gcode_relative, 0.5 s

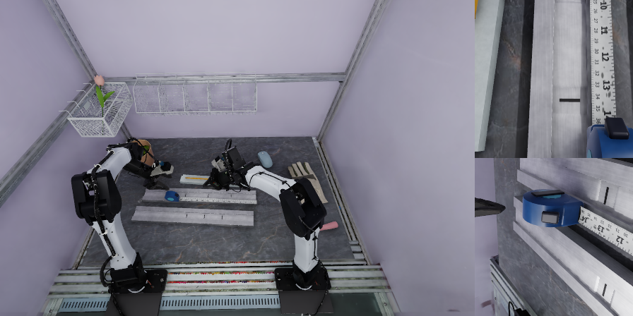R 325 70 151, 1 84 -55, 6 -54 -84, 0. L 368 246 111, -2 -65 -76, -100 3 0, 60. Camera -123 -58 877, 63 -1 -77, -1 -100 0

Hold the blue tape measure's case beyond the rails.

T1 G91 G1 X-5.2 Y45.4 Z-5.5 A1.1 B1.8 C-0.6 S0.0
T2 G91 G1 X-14.2 Y23.7 Z-11.4 A-2.1 B1.4 C0.7 S60.9
